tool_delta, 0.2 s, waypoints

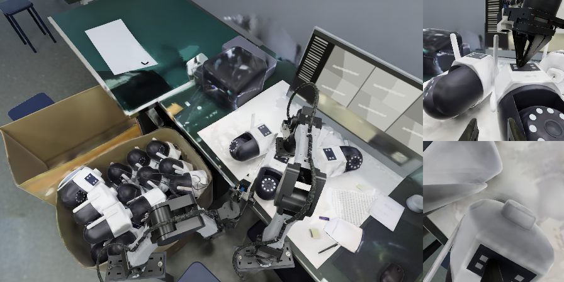R 266 838 487, -15 98 15, 99 15 -3, 0. L 140 850 389, 51 -4 86, 86 0 -51, 29. Camera 981, -1 83 55, 100 1 0

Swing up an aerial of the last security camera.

R498504510498496500500 L503502501500501501501
